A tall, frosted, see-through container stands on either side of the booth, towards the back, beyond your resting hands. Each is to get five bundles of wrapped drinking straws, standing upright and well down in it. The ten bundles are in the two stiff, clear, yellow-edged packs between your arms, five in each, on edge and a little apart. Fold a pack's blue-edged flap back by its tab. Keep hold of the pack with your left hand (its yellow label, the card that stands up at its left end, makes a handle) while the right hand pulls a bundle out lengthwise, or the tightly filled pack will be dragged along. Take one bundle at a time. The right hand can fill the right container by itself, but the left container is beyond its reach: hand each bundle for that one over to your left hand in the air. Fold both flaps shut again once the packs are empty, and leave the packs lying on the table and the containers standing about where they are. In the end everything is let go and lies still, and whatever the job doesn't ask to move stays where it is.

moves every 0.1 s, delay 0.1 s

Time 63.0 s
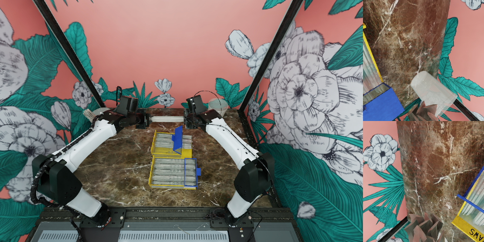C550 R506643373470572562500565424008 L462644375545568558500435576013

L500499499500500500495
L500499499500500500507
L500499500
L499499500
hold
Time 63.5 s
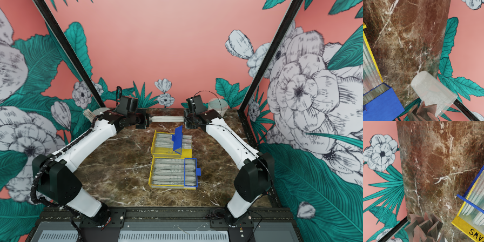C550 R506643373470572562500565424008 L462644374545568558500435576013

R500499501501501500519
R500499501501501500519
R500499501501500500512
hold
hold
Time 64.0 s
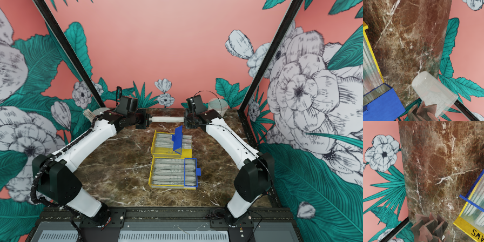C550 R506643374470571563500566425025 L461644374545568557500436576013

hold
R507499494499499500500 L487495498501500501500
R514497489498499499500 L473493497501501502500
R519493484 L463484497503501505500
R522488481497499500500 L460474496506502508500
R524486478497498500500 L464464494509504510500
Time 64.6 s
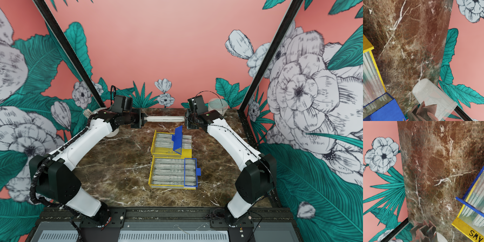C550 R510641372471571564499566425025 L451645376541571557502436577013

R517492481496498500500 L478465494509505507500
R513506481491498499500 L479463495510505511500
R510518482486499499500 L478462495510505515500
R509522483485499499500 L478464496510504515500
R509526483482500499500 L472463498510504519500
